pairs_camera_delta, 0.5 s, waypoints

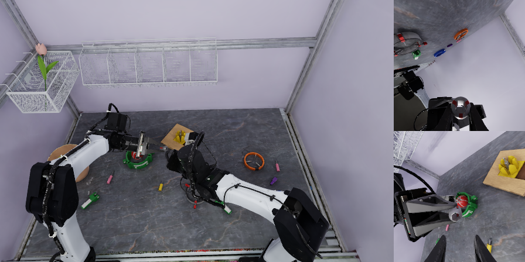R -93 89 818, -56 -27 78, 70 35 63, 35. L -135 65 852, 95 17 27, 14 -98 12, 20. Camera 888, -1 -63 -78

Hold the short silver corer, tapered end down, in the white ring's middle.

R: position x=+71 y=+148 z=+8 rotation rx=-8.1 ry=+34.9 rz=-6.8 grip=-11 | L: position x=+50 y=+62 z=-51 rotation rx=+53.1 ry=+18.1 rz=+24.3 grip=-20
